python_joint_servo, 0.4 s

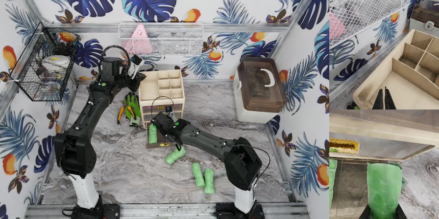R joints 48 111 86 -45 32 33, 356 -35 115, 58 -12 -81, 10 -97 22, 27. L joints -12 111 105 -23 31 19, 530 113 295, 63 -64 -44, -73 -68 -4, 5. Camera -86 26 944, 56 -1 -83, -1 -100 1
right.servo_j([0.846, 1.939, 1.505, -0.782, 0.552, 0.576])
right.gripper.move(0.027)
left.servo_j([-0.204, 1.932, 1.835, -0.409, 0.535, 0.328])
left.gripper.move(0.005)

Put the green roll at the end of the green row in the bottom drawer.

right.servo_j([0.845, 1.948, 1.512, -0.768, 0.580, 0.574])
right.gripper.move(0.021)
left.servo_j([-0.202, 1.948, 1.822, -0.467, 0.530, 0.324])
